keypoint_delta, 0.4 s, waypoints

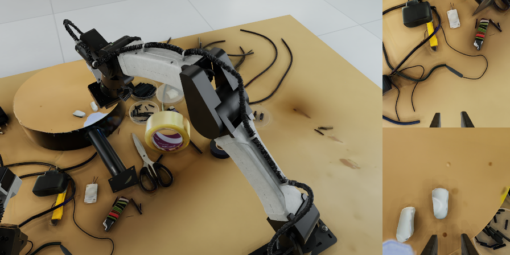R -219 595 630, -28 88 39, 78 -2 62, 24. L -285 506 203, 6 86 50, 99 -1 -11, 21. Camera 691, 1 75 67, 100 -1 0

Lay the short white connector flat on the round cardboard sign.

R540443442481495475459497484 L500500500504500499495500501
